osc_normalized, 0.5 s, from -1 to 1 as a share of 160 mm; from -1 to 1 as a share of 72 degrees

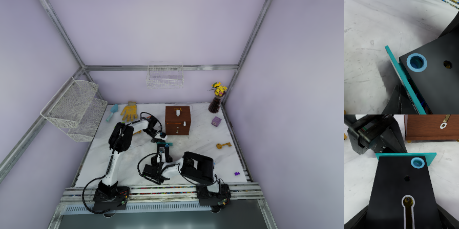R 213 7 31, 82 -4 -58, -5 -100 0, 87. L 327 -2 16, -39 -69 -61, -86 50 -2, 1. Camera -109 -49 904, 63 -2 -78, -3 -100 0

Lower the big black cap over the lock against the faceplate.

[-0.003, 0.001, 0.000, 0.000, 0.000, 0.000, -0.69, 0.000, 0.000, 0.000, 0.000, 0.000, 0.000, 0.96]
